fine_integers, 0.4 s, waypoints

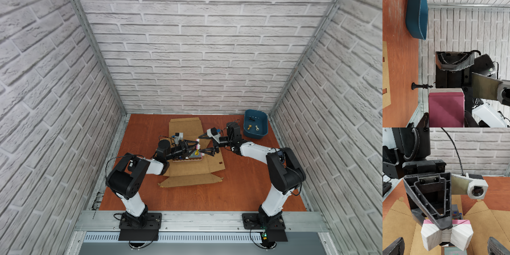R 337 1 193, -2 98 -17, 100 2 -1, 86. L 333 31 190, 38 -93 -2, 4 -1 100, 30. Camera -124 64 901, 63 -1 -78, 0 -100 1
33738,129,19292,-13244,-13431,-11048,8562,33275,3056,19028,15663,3355,2753,2955

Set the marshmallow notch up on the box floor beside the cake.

33747,1423,18880,-13301,-13393,-11076,8472,33553,2956,19803,15514,3148,2977,2610
